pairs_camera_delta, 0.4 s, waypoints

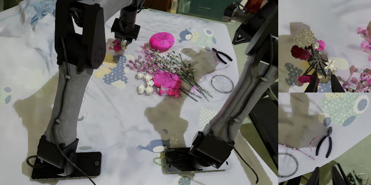R 395 -214 660, -14 29 95, 64 -70 31, 23. L -65 -216 701, -18 34 92, 95 29 8, 24. Camera 562, 2 -52 -85

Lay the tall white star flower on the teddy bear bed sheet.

R: position x=+0 y=+0 z=-1 rotation rx=-0.4 ry=+0.2 rz=+0.6 grip=-1 | L: position x=+0 y=+1 z=+1 rotation rx=+0.5 ry=+0.2 rz=+0.0 grip=-4
